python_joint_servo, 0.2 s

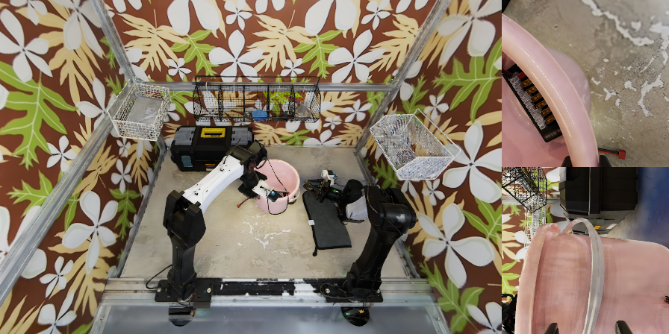R joints -7 115 38 74 -69 84, 391 -183 127, 45 89 -3, 2 -4 -100, 33. L joints -36 111 107 -75 16 94, 308 33 178, -2 -32 -95, -75 63 -19, 17. Camera -116 65 882, 63 0 -78, 0 -100 0
right.servo_j([-0.114, 2.009, 0.655, 1.286, -1.210, 1.464])
right.gripper.move(0.033)
left.servo_j([-0.632, 1.945, 1.870, -1.307, 0.282, 1.633])
left.gripper.move(0.017)

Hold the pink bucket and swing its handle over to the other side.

right.servo_j([-0.073, 2.045, 0.687, 1.294, -1.162, 1.470])
right.gripper.move(0.031)
left.gripper.move(0.000)
